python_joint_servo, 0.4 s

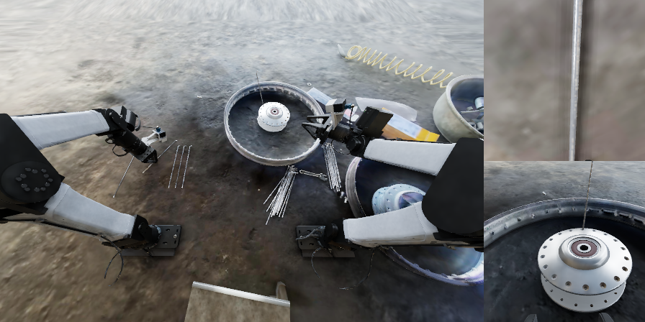R joints -16 98 45 21 -64 -28, 408 -266 143, 61 76 -23, 78 -63 -2, 39. L joints 14 106 65 -51 0 47, 300 385 14, -3 -1 -100, -54 -84 2, 23. Camera 50 -9 562, 41 0 -91, 1 -100 0
right.servo_j([-0.277, 1.711, 0.790, 0.374, -1.114, -0.483])
right.gripper.move(0.039)
left.servo_j([0.243, 1.855, 1.141, -0.892, -0.001, 0.816])
left.gripper.move(0.023)

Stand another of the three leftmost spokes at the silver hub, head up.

right.gripper.move(0.040)
left.servo_j([0.234, 1.870, 1.138, -0.871, 0.000, 0.806])
left.gripper.move(0.000)
